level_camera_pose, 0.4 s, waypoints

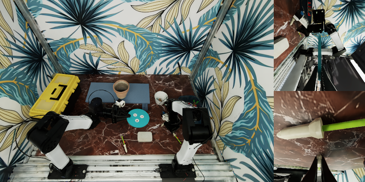R 260 867 344, 15 95 -27, 88 0 47, 10. L -34 684 359, 99 1 -15, 4 -98 18, 6. Camera 882, 2 78 62, 100 -2 0
R565717336515595473588500547010 L492671340599501485504402518006

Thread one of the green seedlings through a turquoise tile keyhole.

R565710336515595473588500547000 L492671340599501485504402518000
